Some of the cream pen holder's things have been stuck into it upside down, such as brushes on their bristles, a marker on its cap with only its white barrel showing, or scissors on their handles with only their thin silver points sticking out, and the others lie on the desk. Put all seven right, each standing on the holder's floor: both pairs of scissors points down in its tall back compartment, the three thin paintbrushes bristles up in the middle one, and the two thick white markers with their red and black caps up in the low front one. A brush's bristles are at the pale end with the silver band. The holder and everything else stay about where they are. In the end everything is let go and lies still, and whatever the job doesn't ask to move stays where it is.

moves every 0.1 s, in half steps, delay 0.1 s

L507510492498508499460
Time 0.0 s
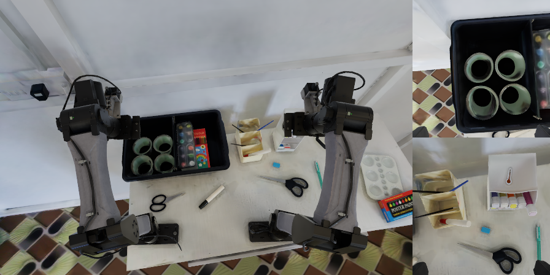C561 R570651344498588548600503500092 L432652343498589545600499506092

L515520482498514499460
L530538466496526499465
L544544451501538498486
L538520462507534498492
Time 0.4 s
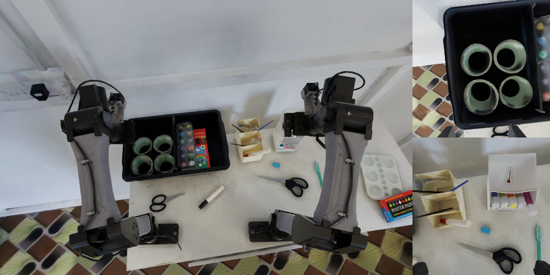C561 R570651344498588548600503500092 L433658339501592540600499501044

L540520463509538499500
L544526464507540498500
L545538460503540499500
L549538455503542499500
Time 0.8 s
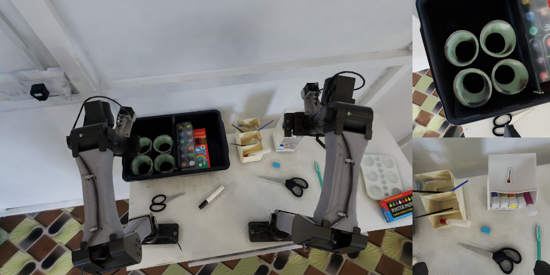C561 R570651344498588548600503500092 L438665332507592538599498485040

L549540455504544499500
L545540454505542497500
L546542452504544499500
L548542451503544499500
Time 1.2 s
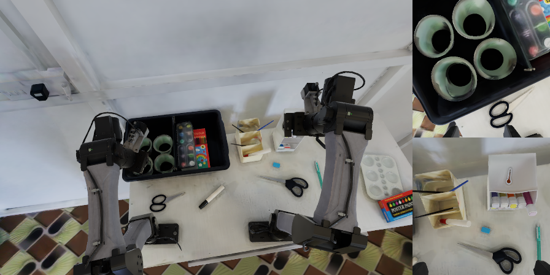C561 R570651344498588548600503500092 L443673324514593534595498468040

L548542453503542499500
L548546453499542496500
L548550453499542496500
L549548455497540495500
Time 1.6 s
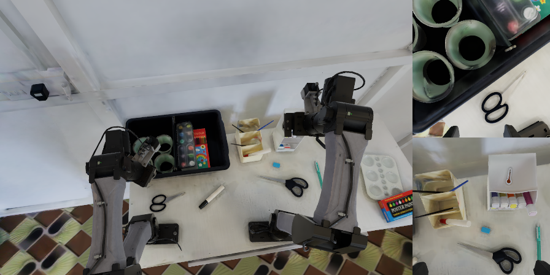C561 R570651344498588548600503500092 L449682316519594528587497450040

L551552456498542493500
L549556460499542491500
L546554465499538489500
L541560474501540492500
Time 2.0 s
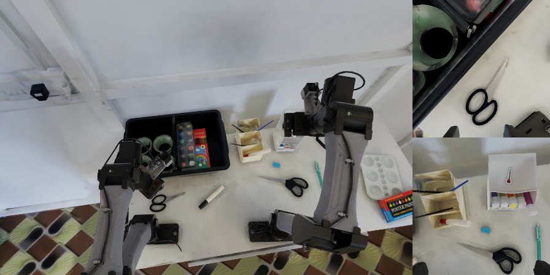C561 R570651344498588548600503500092 L455692309525595520575494435040

L535560484504542493500
L530552491506538494500
L522544499508536494500
L517536506512534496500
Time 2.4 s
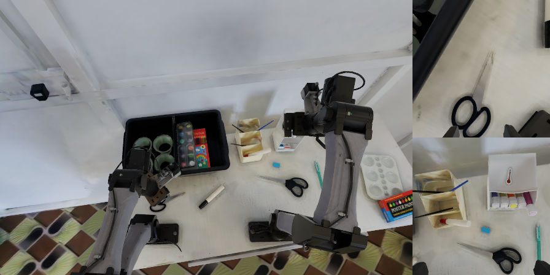C561 R570651344498588548600503500092 L459702305529595513563492423040

L513536506509532497500
L511532504509528497500
L511526504508524496500
L511516499504518495500
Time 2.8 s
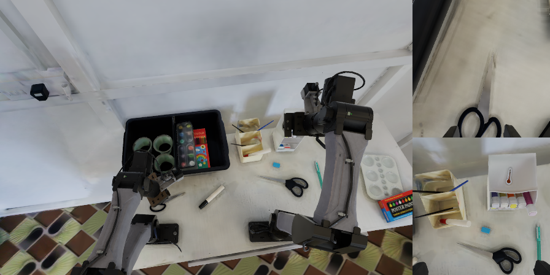C561 R570651344498588548600503500092 L459708306529595514553497415040

L511512499504516495500
L509514499504516495500
L508518496501516496500
L508518496501516496500
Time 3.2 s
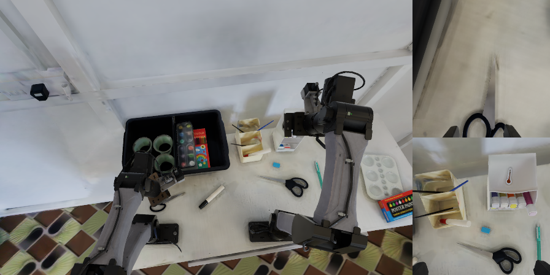C561 R570651344498588548600503500092 L459710307529594515547500412040

L508516496501514496500
L506512494501510496500
L506506494499508496500
L506502494497506495500
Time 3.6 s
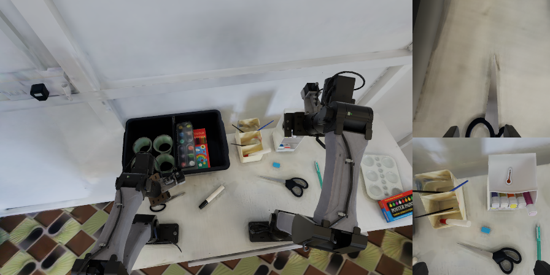C561 R570651344498588548600503500092 L459713308529594515542501409040

L507502492497504495500
L507502492497502495500
L507500492497502495500
L508502490497502495500
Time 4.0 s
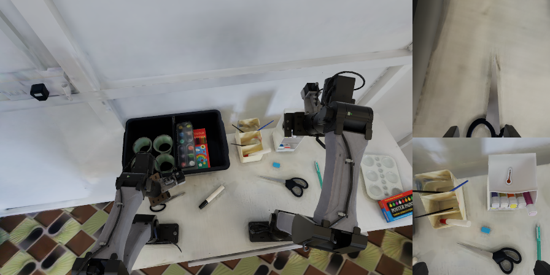C561 R570651344498588548600503500092 L459713308529594515541501409040

L507502492
L504502493
L502500494
hold
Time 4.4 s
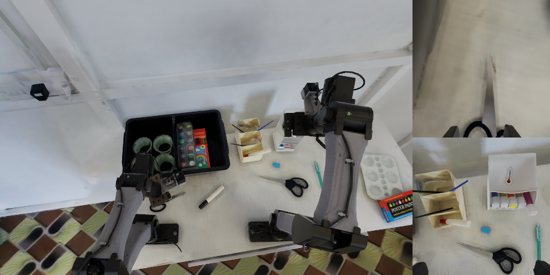C561 R570651344498588548600503500092 L460713307531594514541500409040

hold
hold
L500516494497502501500
L499530489497504501500
L500542487
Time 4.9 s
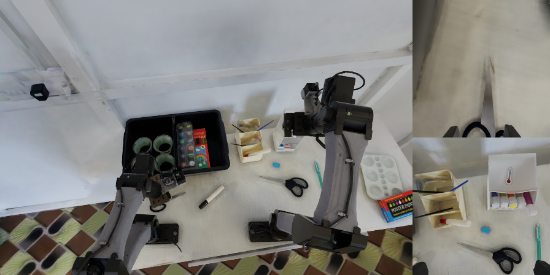C561 R570651344498588548600503500092 L460714306532594512540498408040

L501538496504506501500
L502528507506506500500
L502520513508504501500
L501516515508502501500
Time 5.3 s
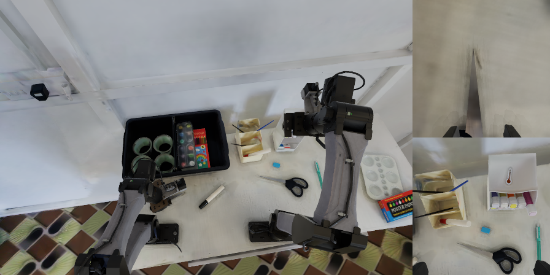C561 R570651344498588548600503500092 L460720303532594510539497408040

L502516513506502500500
L501516511
L501518511
L501518509
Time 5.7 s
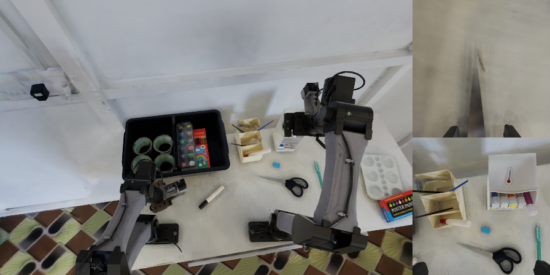C561 R570651344498588548600503500092 L460723304532594511538498408040

L503514509
L502508511
L501506509
L501506504
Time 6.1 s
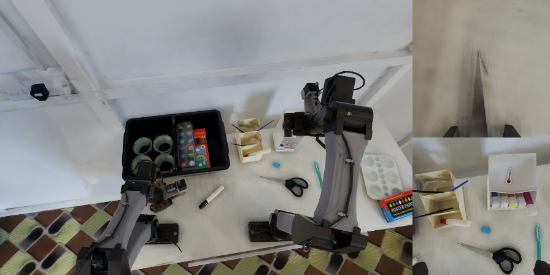C561 R570651344498588548600503500092 L460724305532594512538499408040

L499506502
L499506502
L497506501
L498506499
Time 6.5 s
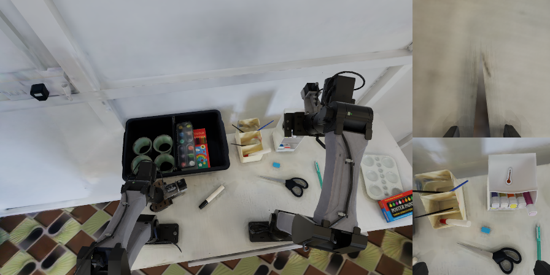C561 R570651344498588548600503500092 L460725305532594513538500408040

L499506497
L499502497
L497500497
L497500497499500502461
L496500499499500502461
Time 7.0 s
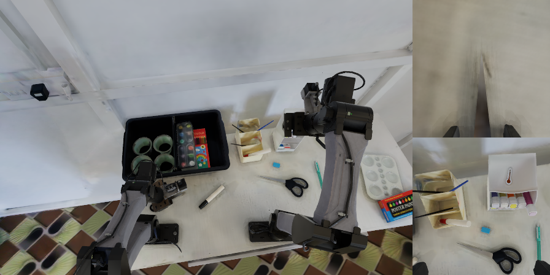C561 R570651344498588548600503500092 L460725306533594514538500408029

L497500497497500501482
L497500497497500501487
L499500496497500501487
L499500496497502501487
L497500495
L497500497
L497500495
L499500496
L499500496
L499500496
L497500495
L497500495
L497490497
L499480497
L503456499
L508432503497500503490
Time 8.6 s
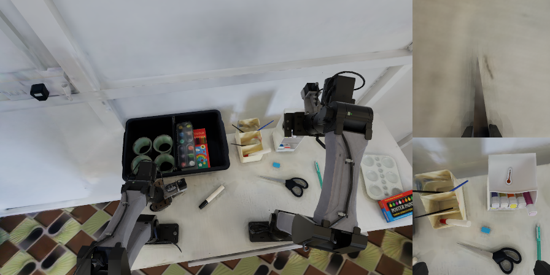C561 R570651344498588548600503500092 L460724305533594513538500407014

L533416513498500506490
L557412519499500508490
L570430511499494508490
L569446508499484508490
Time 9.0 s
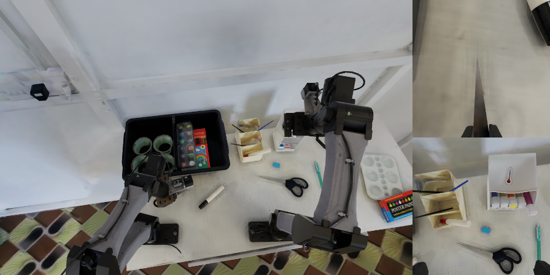C561 R570651344498588548600503500092 L468714307534594511530500404014

L556460508499478508490
L558464509502476507490
L566462510505476504490
L580462508510480501490
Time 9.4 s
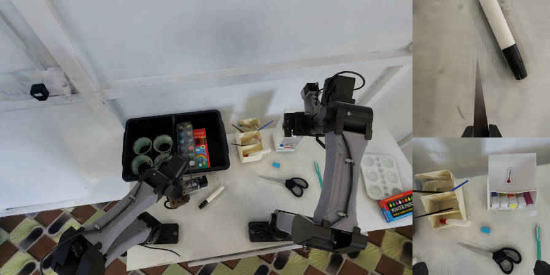C561 R570651344498588548600503500092 L479711303529595505529496404014

L586466508513480500490
L589472507513482500490
L590476503513482500490
L570474513514482496490
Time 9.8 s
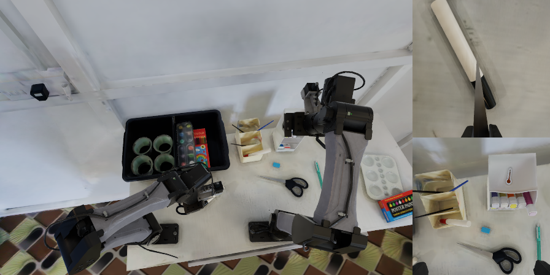C561 R570651344498588548600503500092 L491711298525597502528495404014

L574478512515484492490
L582484508516488491490
L595488500514492490490
L606488500513494485490
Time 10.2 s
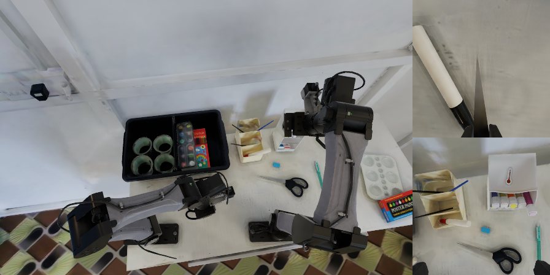C561 R570651344498588548600503500092 L500714294522598503529496404014

L608484505513494479490
L603482507514494477490
L587492512514494477490
L573498516513494479490
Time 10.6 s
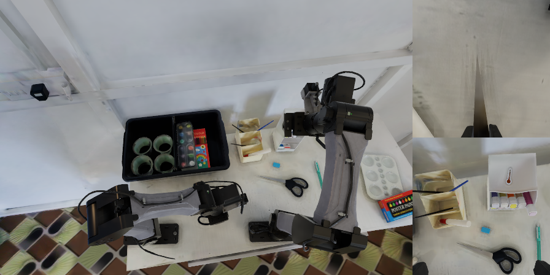C561 R570651344498588548600503500092 L511717290524597502526496404014

L562500517513494481490
L552502515511494485490
L542504514513494487490
L533504515512494489490
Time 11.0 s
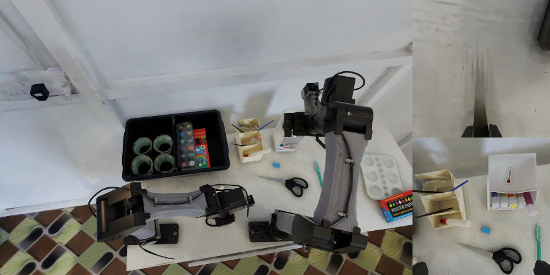C561 R570651344498588548600503500092 L517720290529596503526495403014

L524504517511494491490
L520504517511494493490
L518506516510494495490
L516508516510494495490
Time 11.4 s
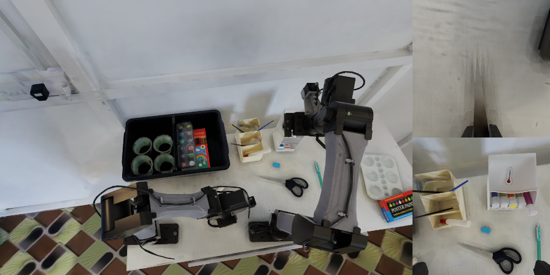C561 R570651344498588548600503500092 L519722289531595504525496403014

L514502515510494495490
L514496515510494495490
L513492517510494495490
L511492516510494495490
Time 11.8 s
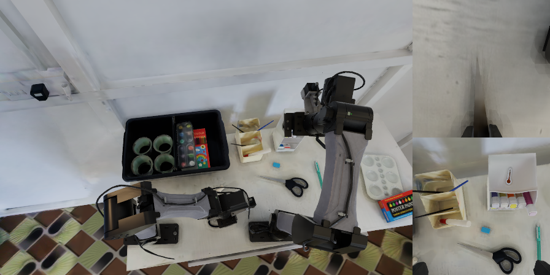C561 R570651344498588548600503500092 L519724289531595504525496403014

L511492516510494495490
L509492516509494497490
L510492514508494496490
L508492509505496497490
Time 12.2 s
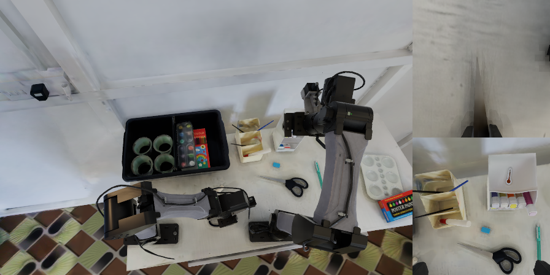C561 R570651344498588548600503500092 L520724290532595507527498404014

L509492505
L508494503501500498516
L506494502501500498516
L506494500499500497514
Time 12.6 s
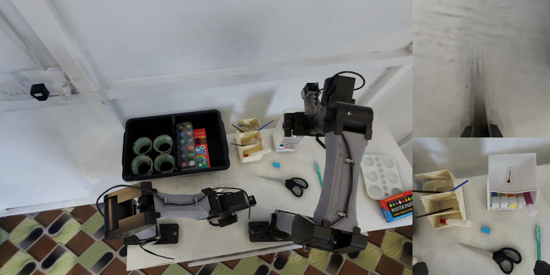C561 R570651344498588548600503500092 L520724291532594509528499404022

L506494500
L506494500
L506494500
L506494500
L506494500
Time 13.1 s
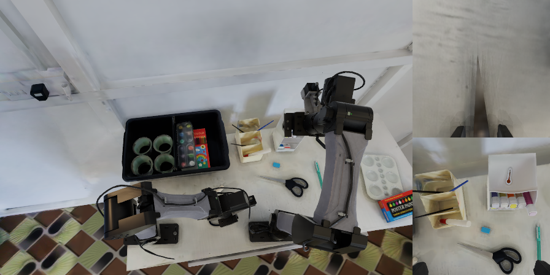C561 R570651344498588548600503500092 L520724291532594509528499404029

L502496501
hold
hold
hold
R494506504504494499460 L499486497
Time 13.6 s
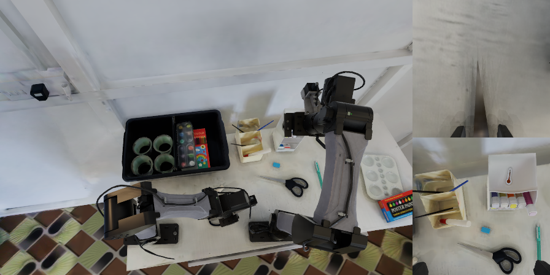C561 R570651344498588548600503500092 L521723292533594509528499404029

R488512511509488499460 L501470498
R478522516513482498460 L497442508501504496500
R471518518520474498481 L492420518501506492500
R466508520526472498490 L485418520501508490500
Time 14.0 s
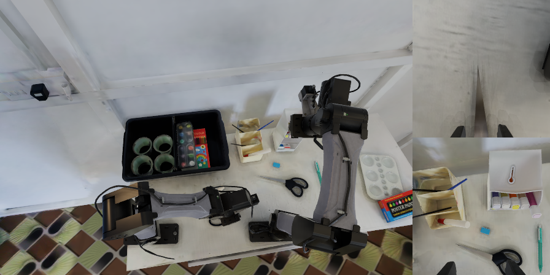C561 R570655345497588547600502502039 L523719292535593509528499404029

R462506525530468498500 L477428532505514485500
R456508530532464498500 L470440538508522484500
R458508530532464498500 L468452540508524484500
R455508533535462497500 L465456541513528479500
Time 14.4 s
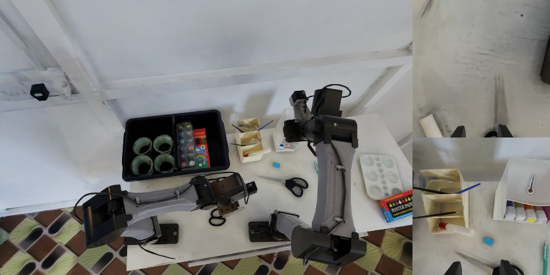C561 R566661347492584553599501514034 L522705301546588513527500404029

R450510536539460498500 L464458538517530476500
R456504532535464497500 L468472525515528480500
R455502533537464498500 L473466529518530477500
R452502537539462496500 L478462535522530473500
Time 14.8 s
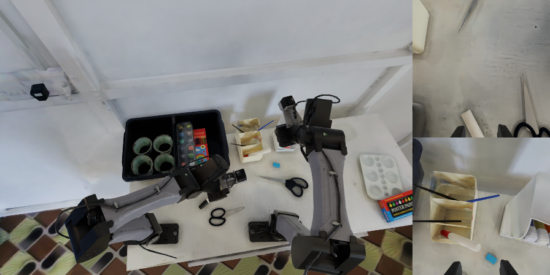C561 R561666350484579559596497529034 L516698310556581516520505402029

R454502531537464498500 L479466531521526475500
R454500529537464498500 L478460533524526472500
R454496531539464498500 L478458533525528470500
R452498528537464498500 L475458536523526470500
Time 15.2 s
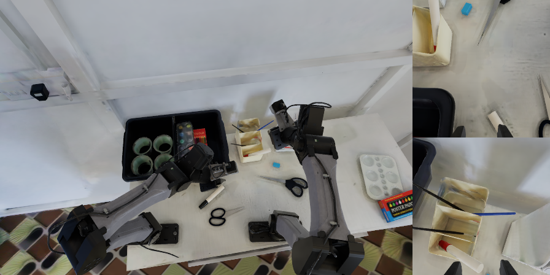C561 R556672354477573565591492541034 L512691318566572520515513402029

R451500528539464498500 L470460540522526467500
R450500530540462499500 L468464538520530465500
R451498526539464498500 L468470532520530467500
R449496527541462497500 L469474530519532462500
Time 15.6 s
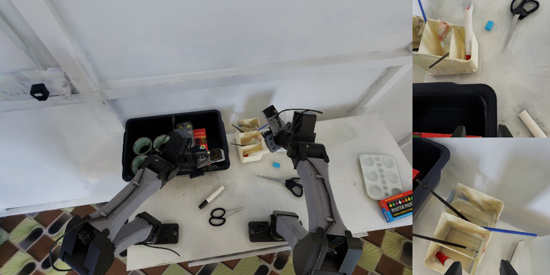C561 R551678357469566568585487552034 L504685329576560524515520403029

R444498528544460496500 L468478532520534458500
R451498521539464496500 L475482523517530463500
R451500521539464498500 L478470520521528463500
R453500522537466498500 L484458518525526464500
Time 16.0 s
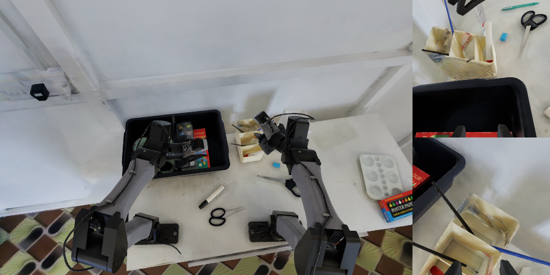C561 R546681359460558571576478561034 L496682338586546523513525404029

R454506518534466499500 L480452521525522464500
R461498514528472499500 L486460516520518471500
R462496513530472499500 L492458512520516477500
R460496512530472498500 L495460509519516481500
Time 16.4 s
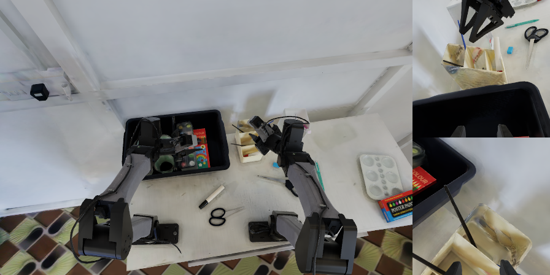C561 R542685362453551572569470566034 L492679343592532522512531406029

R460504507528472499500 L490464509516512482500
R462502506526474498500 L491472508513512485500
R466496506523476499500 L492478504509510486500
R469494504522478499500 L498482499508510490500
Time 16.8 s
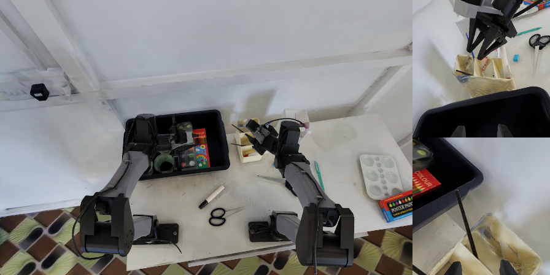C561 R538688363447546572562464569034 L491674345594526522511537408029

R470496502521480501500 L499488496505508491500
R471500499519480500500 L502492494503508492500
R471502499517480499500 L502494494502508494500
R475496498515484501500 L502496494502506494500
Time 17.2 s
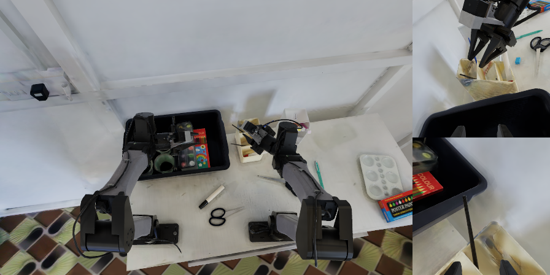C561 R536689364444542571558459570034 L490673346595523521511539408029

R478492497513486500500 L502496494499506496500
R481492494510488501500 L500498494499504496500
R484494492508490501500 L499500496
R484496492506490502500
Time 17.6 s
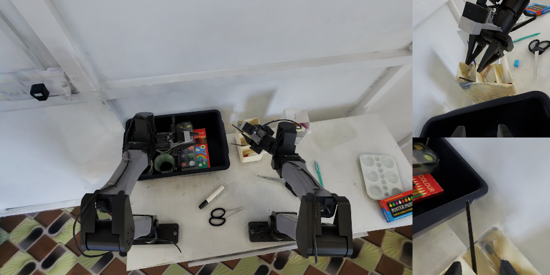C561 R535689365442540571556456570034 L490672345596521519510539408029

R486498491506490502500
R487496494504492501500
R493498496504494501500
R496498499
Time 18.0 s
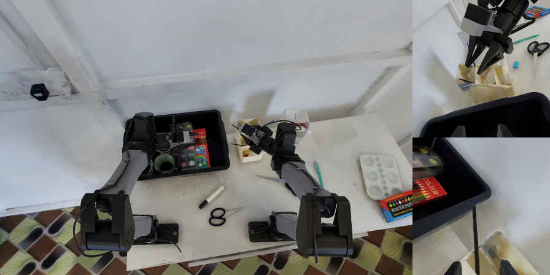C561 R533688364440538570554455571034 L490672345596521519510539408029

hold
hold
hold
hold
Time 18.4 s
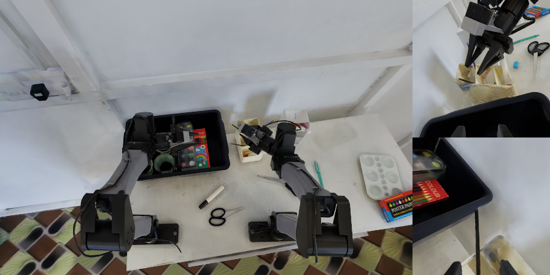C561 R533688364438537569553454572034 L490672345596521519510539408029

R495508509497502501500
R490512518496502505500
R483514524496504507500
R484508528497506508500
R492496525500506506500
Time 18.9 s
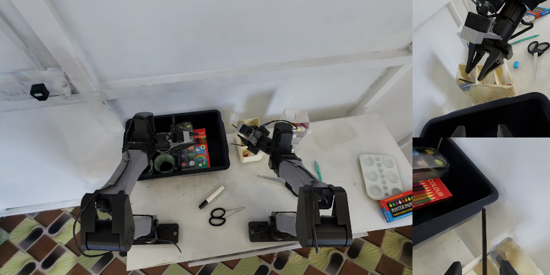C561 R530692365436538567552457574034 L490672345596521519510539408029

R495492528501508503500
R497488528503508503500
R494488530504508501500
R496486530504508501500
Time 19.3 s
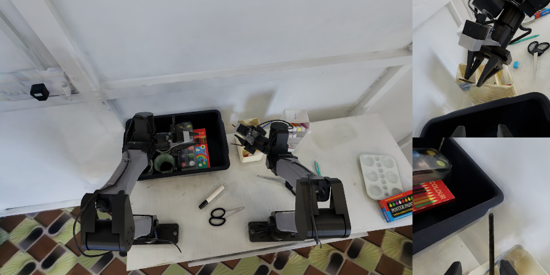C561 R528694366435538566552459575034 L490672345596521519510539408029

R497482533504508501500
R496480537504510501500
R496480537506510502500
R500478532506510502500
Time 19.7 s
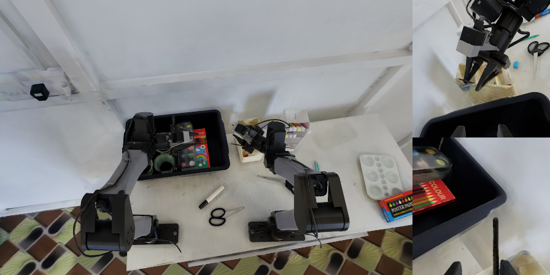C561 R526695368435539566552460575034 L490672345596521519510539408029

R503476528506508502500
R506476525506508500500
R506476525504508499500
R506476525504508499500
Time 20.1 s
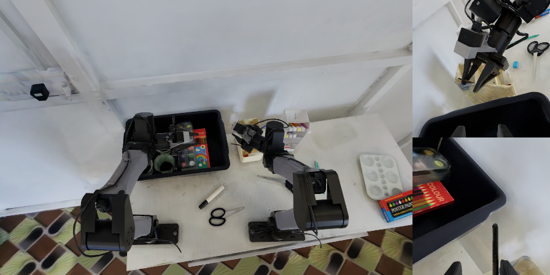C561 R526695369436538566553459575034 L490672345596521519510538408029

R507476523504508501500
R504484518502506501500
R504496508
hold
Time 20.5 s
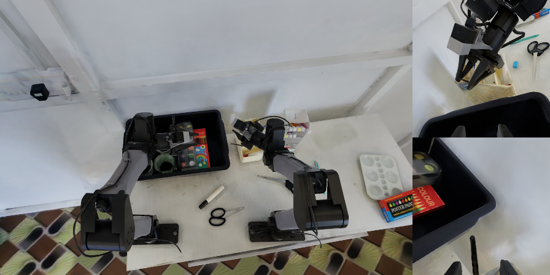C561 R526692371437536569555457572034 L490672345596521519510538408029

hold
R500500500500500500465
R498502499500500500465
R498502499500500500486
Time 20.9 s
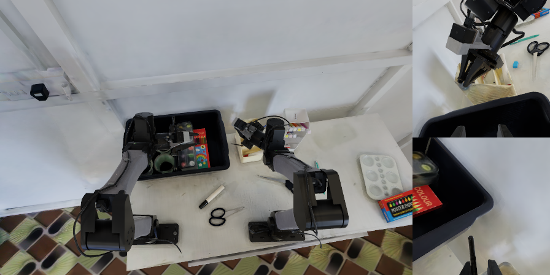C561 R527692372438536569555458572009 L490672345596521519510538408029

hold
hold
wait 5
R499492497498500499496
R499484497496500499496
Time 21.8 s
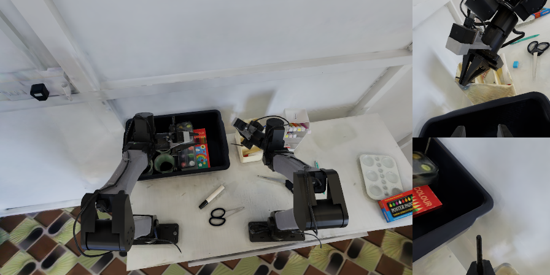C561 R527692372438536570555457572005 L490672345596521519510538408029

R496470499494500498496
R496456501494500498496
R492438497
R490426492
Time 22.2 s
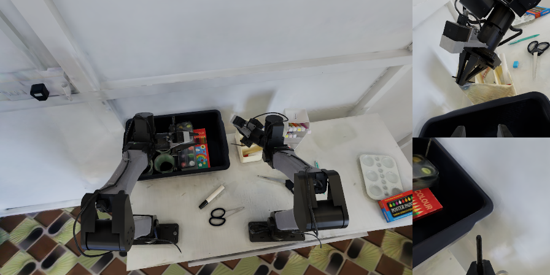C561 R525689373438538568555459573005 L490672345596521519510538408029

R494422487
R498422487
R504424489494502498496
R504426487494502498496
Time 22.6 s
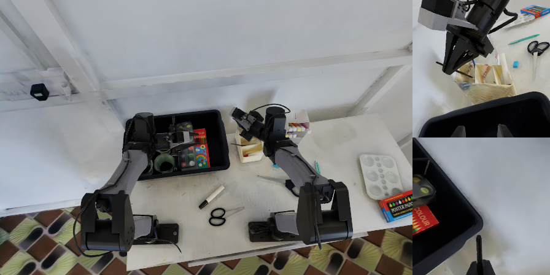C561 R524677373438537569555458573005 L490672345596521519510538408029

R505428485494502498496
R506430483494502498496
R506428483494500498496
R504426482
